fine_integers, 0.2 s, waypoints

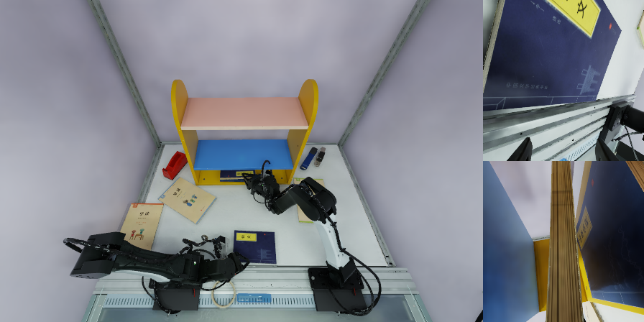R 448 43 80, 72 68 -14, -16 -2 -99, 13. L 44 55 58, 28 -67 -69, 26 -64 73, 49. Camera -126 65 894, 64 -1 -77, 0 -100 1
44819,4307,7955,-15601,7662,-5370,1296,4399,5498,5832,22908,4470,1993,4919

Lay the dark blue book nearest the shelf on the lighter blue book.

46183,5388,6928,-16565,7783,-5209,0,4394,5497,5831,22891,4462,2008,4978
